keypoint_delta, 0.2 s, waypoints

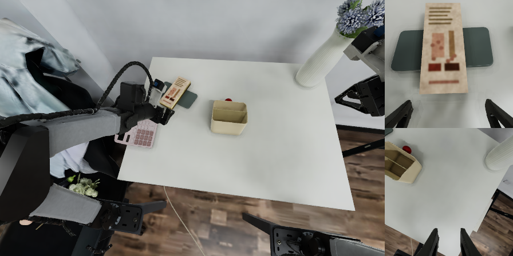R 327 329 205, -11 91 41, 92 -7 39, 29. L -156 573 336, 37 75 56, 85 -2 -53, 93. Camera 614, -6 92 39, 100 6 0

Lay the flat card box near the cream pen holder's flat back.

R500500500496500498504500502 L508502519500496510498492506
